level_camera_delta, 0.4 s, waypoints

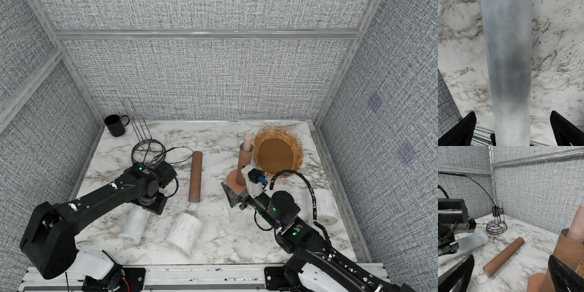R 49 618 365, -65 2 76, 76 0 65, 91. L -276 779 351, -34 92 19, 90 38 -21, 90. Camera 882, 0 78 62, 100 0 0

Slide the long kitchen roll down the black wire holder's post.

R500500500 L483552519502500498501
